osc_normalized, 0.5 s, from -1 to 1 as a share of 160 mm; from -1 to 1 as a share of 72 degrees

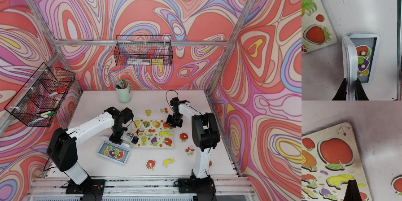R 350 -197 41, -3 19 -98, -34 -92 -16, 0. L 213 130 113, -12 5 -99, -93 34 13, 15. Camera -127 -48 895, 65 -1 -76, -1 -100 0

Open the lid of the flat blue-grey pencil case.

[0.000, 0.000, 0.000, 0.000, 0.000, 0.000, 1.00, -0.002, 0.002, 0.004, 0.002, 0.001, -0.001, 0.80]
